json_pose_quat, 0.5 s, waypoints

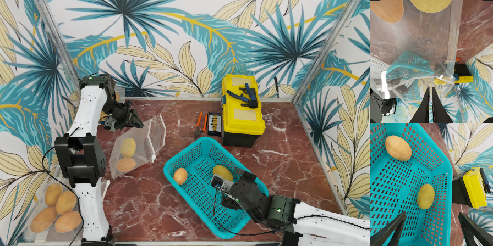R 214 -121 134, 78 22 -59, 62 -44 65, 93. L 407 217 209, 3 -63 -78, 100 -2 5, 4. Camera -118 68 875, 63 -3 -78, -1 -100 3
{"right": {"position": [0.214, -0.121, 0.134], "rotation": [0.148, 0.730, 0.509, 0.431], "gripper": 0.093}, "left": {"position": [0.407, 0.217, 0.209], "rotation": [0.250, 0.679, 0.654, -0.220], "gripper": 0.004}}

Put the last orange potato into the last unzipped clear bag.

{"right": {"position": [0.218, -0.125, 0.133], "rotation": [0.158, 0.735, 0.500, 0.430]}, "left": {"rotation": [0.250, 0.678, 0.655, -0.220], "gripper": 0.000}}
